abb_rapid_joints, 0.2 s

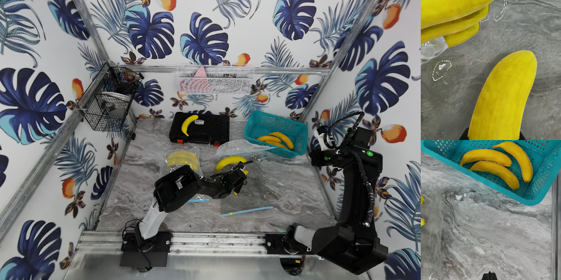R joints -27 69 79 -65 -22 -27, 287 -377 285, 62 9 -78, 14 -99 -1, 0. L joints -60 121 65 11 -19 -18, 306 -103 17, 62 -40 -68, -55 -84 0, 31. Camera -122 48 878, 63 -1 -78, 1 -100 2
T_ROB_R: MoveAbsJ [-26.7,69.1,78.9,-65.4,-21.6,-27.3], vmax, fine, tool0;
T_ROB_R: g_MoveTo 0.0;
T_ROB_L: MoveAbsJ [-59.9,121.2,64.8,11.4,-19.0,-18.0], vmax, fine, tool0;
T_ROB_L: g_MoveTo 30.7;

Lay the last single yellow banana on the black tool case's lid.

T_ROB_L: MoveAbsJ [-59.9,121.2,64.6,11.7,-19.0,-18.0], vmax, fine, tool0;
T_ROB_L: g_MoveTo 25.1;
